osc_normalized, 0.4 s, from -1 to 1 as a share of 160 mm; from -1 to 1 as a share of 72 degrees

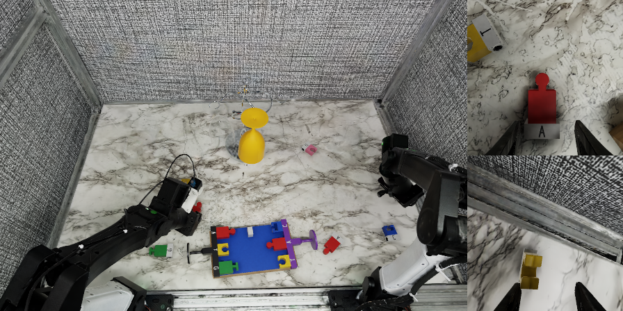R 286 -480 53, -2 -57 -82, -91 -33 25, 53. L 246 172 35, 41 -25 -88, -51 -86 1, 54. Camera -92 49 844, 57 -1 -82, -2 -100 0

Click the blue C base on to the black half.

[-0.213, 0.087, 0.073, 0.188, 0.155, 0.326, -0.14, 0.059, -0.029, 0.074, 0.110, 0.194, 0.001, -0.15]
